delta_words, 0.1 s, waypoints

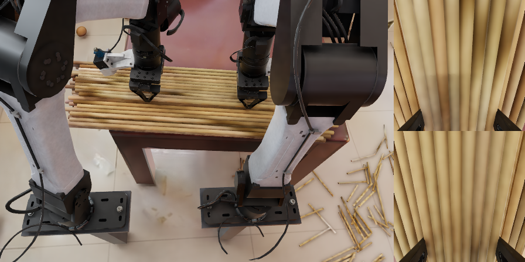R 150 562 400, 8 100 -3, -5 -3 -100, 73. L -95 560 412, -6 100 -3, 5 3 100, 73. Camera 608, 4 89 46, 100 -4 0

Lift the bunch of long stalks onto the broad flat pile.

R left 2 up 5 away 1 tipaway 1 tipleft 1 close 7 L left 3 up 3 tipaway 1 close 6
